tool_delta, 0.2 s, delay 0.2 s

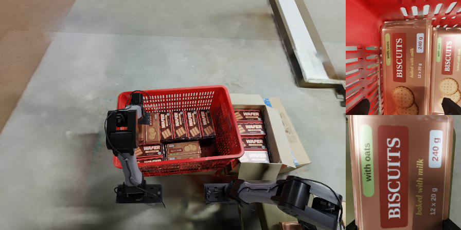R 565 952 -52, 29 96 1, 2 1 -100, 73. L -213 958 494, -22 93 29, 97 20 10, 92. Camera 1480, 0 88 48, 100 0 0

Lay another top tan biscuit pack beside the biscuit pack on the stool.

R508504493500505501495 L501499506501502501500
